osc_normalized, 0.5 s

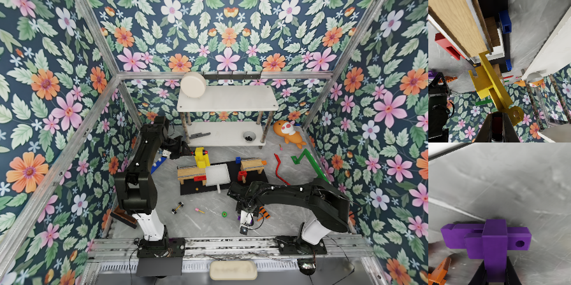R 144 -77 25, 2 0 -100, 30 95 1, 17. L 367 190 220, 13 -66 -74, 98 -2 19, 13. Camera -125 84 908, 63 -1 -78, -2 -100 0

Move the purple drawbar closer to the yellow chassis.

[-0.002, 0.001, -0.003, 0.000, -0.001, 0.013, 1.00, 0.000, 0.000, 0.000, 0.000, 0.000, 0.000, 1.00]
